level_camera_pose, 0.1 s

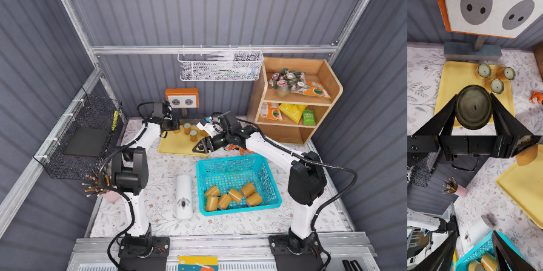R -33 659 466, -86 51 -1, 38 65 66, 59. L -167 721 671, 21 71 67, 97 -22 -7, 51. Camera 873, -1 77 63, 100 1 0
R492665367414551499538565566059 L458680418521571567597478493051

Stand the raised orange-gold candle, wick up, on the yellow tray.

R494669361421561500552568551058 L450684425505569573600496497010
